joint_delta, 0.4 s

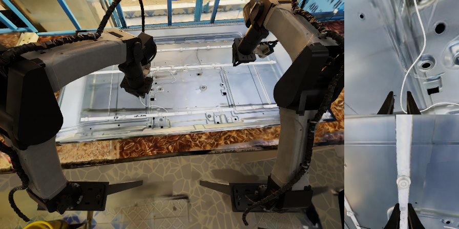R joints 3 144 134 -73 -1 88, 514 -279 47, 12 2 -99, -99 -9 -12, 13. L joints -28 125 98 -65 -1 -15, 360 117 33, -3 3 -100, -23 -97 -2, 20. Camera 61 -12 552, 38 0 -92, 1 -100 0

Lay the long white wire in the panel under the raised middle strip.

R498492461453508498487 L497439557417493487517
